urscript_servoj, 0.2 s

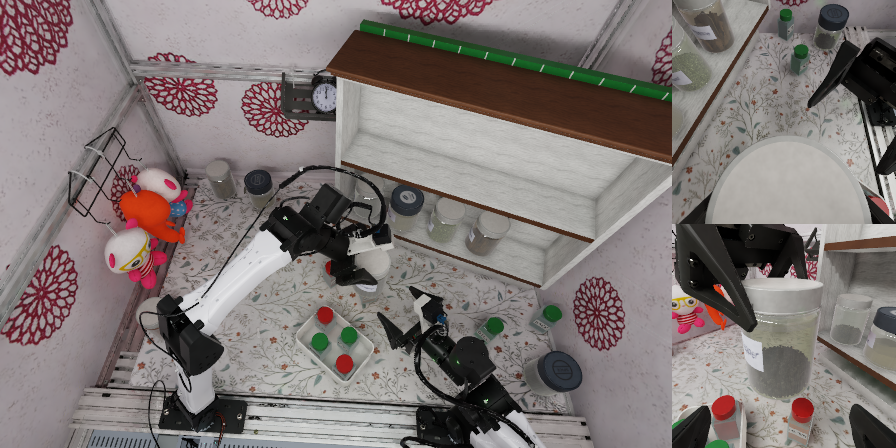R joints 33 25 16 5 -8 1, 212 -135 241, 75 66 -5, 66 -75 0, 93. L joints -41 109 115 -60 35 38, 281 -73 288, -2 -75 -66, -100 2 0, 80. Camera -91 -3 982, 57 2 -82, 5 -100 1
servoj([0.5785, 0.4441, 0.2847, 0.0955, -0.1424, 0.0160]) # right
rq_move(1) # right
servoj([-0.7072, 1.8989, 2.0020, -1.0448, 0.6151, 0.6574]) # left
rq_move(38) # left

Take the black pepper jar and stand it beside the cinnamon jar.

servoj([0.5897, 0.5558, 0.3143, 0.1874, -0.1305, 0.0181]) # right
servoj([-0.7072, 1.8989, 2.0008, -1.0445, 0.6151, 0.6574]) # left
rq_move(75) # left
